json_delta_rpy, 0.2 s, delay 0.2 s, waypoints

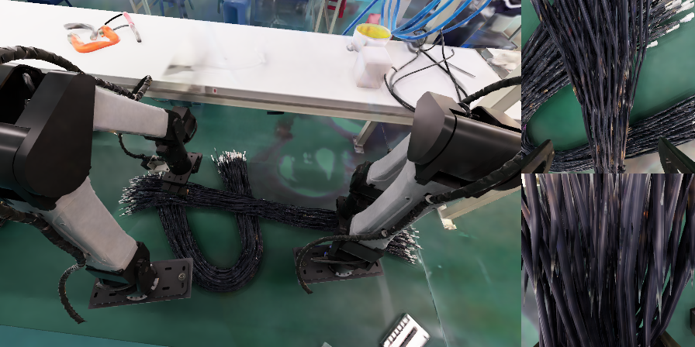R 124 -319 57, -3 -8 -100, -96 28 1, 66. L 265 152 138, 0 -2 -100, 95 -30 0, 93. Camera -80 -1 706, 54 -10 -84, -11 -99 5

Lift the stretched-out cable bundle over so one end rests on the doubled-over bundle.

{"right": {"position": {"x": -0.7, "y": 0.5, "z": -0.1}, "rotation": {"roll": 0.2, "pitch": -0.1, "yaw": -0.3}, "grip": 0.28}, "left": {"position": {"x": -0.4, "y": 3.6, "z": 0.9}, "rotation": {"roll": 2.0, "pitch": -0.2, "yaw": 1.2}}}
